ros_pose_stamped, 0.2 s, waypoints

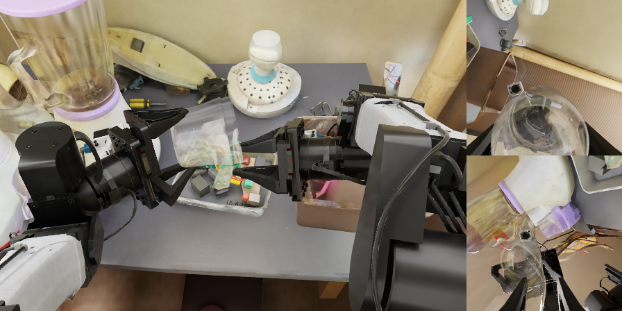R 312 -40 187, 21 95 -25, -58 -9 -81, 33. L 325 37 217, 63 -77 -10, 31 13 94, 82. Camera -57 -20 665, 62 -2 -78, -3 -100 0
right_pose: {position: {x: 0.3122, y: -0.0399, z: 0.1871}, orientation: {x: -0.730, y: 0.306, z: 0.111, w: 0.602}}
right_gripper: {position: 0.0326}
left_pose: {position: {x: 0.3246, y: 0.0371, z: 0.2175}, orientation: {x: 0.649, y: 0.359, z: 0.119, w: 0.661}}
left_gripper: {position: 0.0820}

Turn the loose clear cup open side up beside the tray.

right_pose: {position: {x: 0.3150, y: -0.0342, z: 0.1878}, orientation: {x: -0.727, y: 0.302, z: 0.102, w: 0.608}}
right_gripper: {position: 0.0321}
left_pose: {position: {x: 0.3247, y: 0.0372, z: 0.2174}, orientation: {x: 0.648, y: 0.359, z: 0.119, w: 0.660}}
left_gripper: {position: 0.0758}
